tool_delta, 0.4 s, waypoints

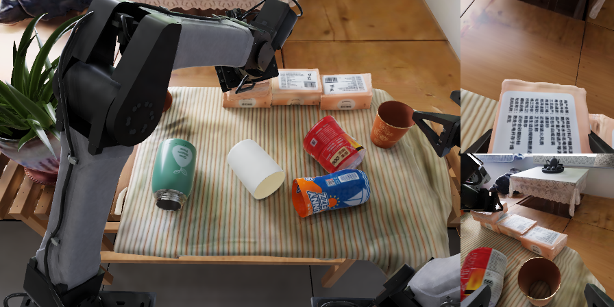R 347 399 383, -48 26 84, 87 1 49, 92. L 20 488 586, -11 71 70, 96 -11 27, 79. Camera 562, -1 81 59, 100 2 0

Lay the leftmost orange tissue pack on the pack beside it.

R500500500500500500499 L504504496497501499496
